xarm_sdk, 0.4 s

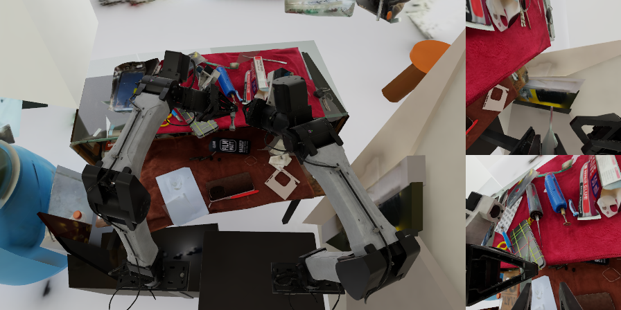R 365 -48 342, 71 47 -52, 12 -81 -57, 27. L 387 -2 320, 14 -88 -45, -16 -47 87, 11. Camera -105 -11 879, 52 1 -85, 2 -100 0
right.set_servo_cartesian([365.5, -48.3, 342.3, -132.5, -39.2, -26.1])
right.set_gripper_position(244)
left.set_servo_cartesian([386.7, -1.7, 319.6, 117.4, -11.7, 2.8])
left.set_gripper_position(98)

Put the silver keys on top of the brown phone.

right.set_servo_cartesian([470.1, -116.5, 290.4, -161.3, -41.2, -2.5])
right.set_gripper_position(633)
left.set_servo_cartesian([306.4, 55.8, 297.7, 132.8, -10.9, -0.9])
left.set_gripper_position(0)
